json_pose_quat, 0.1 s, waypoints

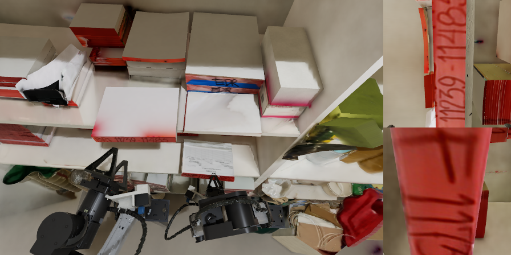R 128 -49 65, 99 3 -11, 11 -4 99, 35. L 70 222 409, 97 -24 -1, -1 0 -100, 82. Camera -96 39 887, 48 1 -87, 5 -100 1
{"right": {"position": [0.128, -0.049, 0.065], "rotation": [0.454, 0.532, 0.522, 0.489], "gripper": 0.035}, "left": {"position": [0.070, 0.222, 0.409], "rotation": [0.434, -0.438, 0.557, -0.556], "gripper": 0.082}}

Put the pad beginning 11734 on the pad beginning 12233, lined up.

{"right": {"position": [0.129, -0.044, 0.075], "rotation": [0.465, 0.491, 0.539, 0.503], "gripper": 0.000}, "left": {"position": [0.071, 0.222, 0.409], "rotation": [0.434, -0.439, 0.557, -0.556]}}
